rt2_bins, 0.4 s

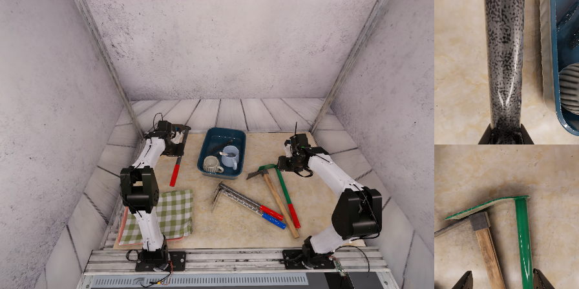R 372 -259 138, 39 12 -91, -2 -99 -13, 51. L 469 261 137, 38 -26 -89, -22 -96 18, 22. Camera -138 70 896, 66 0 -75, -1 -100 -1

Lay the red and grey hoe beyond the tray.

0 123 119 132 118 143 137 119 159 188 86 155 147 150 255
